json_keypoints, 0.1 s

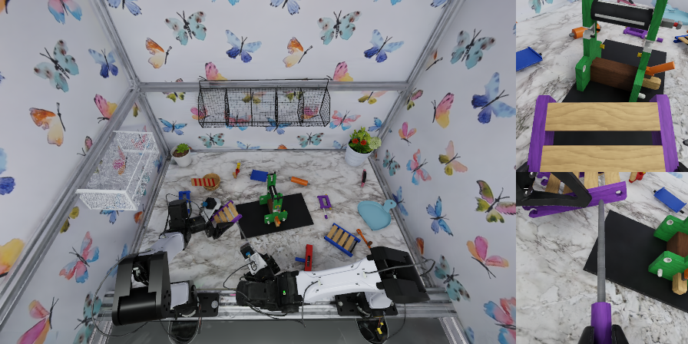R 127 79 136, 81 31 -50, 48 -84 25, 13. L 282 191 119, 45 -83 -32, -86 -50 8, 83. Camera -117 68 881, 63 0 -78, -1 -100 0
{"right": {"points": [30.5, 41.5, 196.5, 119.5, 92.6, 132.2, 135.2, 64.9, 140.3]}, "left": {"points": [227.3, 290.8, 157.6, 237.2, 165.3, 123.1, 325.9, 216.7, 115.0]}}

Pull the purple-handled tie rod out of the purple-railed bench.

{"right": {"points": [12.1, 37.8, 154.7, 98.8, 94.6, 93.4, 108.9, 77.4, 94.9]}, "left": {"points": [227.3, 290.8, 157.5, 254.7, 175.5, 121.4, 308.3, 206.5, 116.4]}}
